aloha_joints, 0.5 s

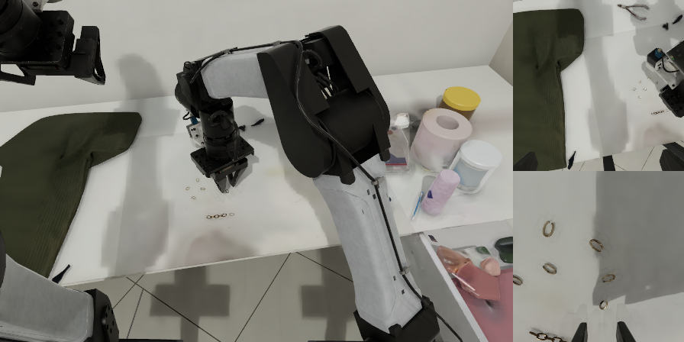R joints 37 125 98 -64 0 1, 328 46 30, -2 -2 -100, 59 -81 0, 23. L joints 13 77 98 -83 7 12, 279 243 305, 48 -1 -88, -1 -100 0, 94. Camera -130 -22 560, 68 1 -73, 1 -100 -1
[0.230, 1.344, 1.716, -1.457, 0.117, 0.204, 1.00, 0.645, 2.184, 1.704, -1.123, 0.006, 0.010, 0.25]

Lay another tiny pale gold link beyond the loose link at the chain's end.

[0.230, 1.344, 1.716, -1.457, 0.117, 0.204, 1.00, 0.643, 2.209, 1.672, -1.053, 0.002, 0.327, 0.26]
